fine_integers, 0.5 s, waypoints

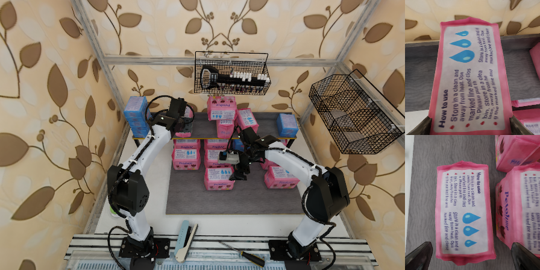R 298 -56 133, 0 52 -86, 100 1 1, 92. L 476 174 249, 71 -6 -71, -9 -100 0, 67. Camera -123 69 882, 64 1 -77, 1 -100 0
29753,-5554,13342,-19073,-19267,-5352,9204,47646,17368,24890,28657,-1256,11915,6653

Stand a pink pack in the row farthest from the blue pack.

29537,-5585,14398,-19097,-19279,-5617,9280,47754,17367,24523,28672,-1363,11870,2614
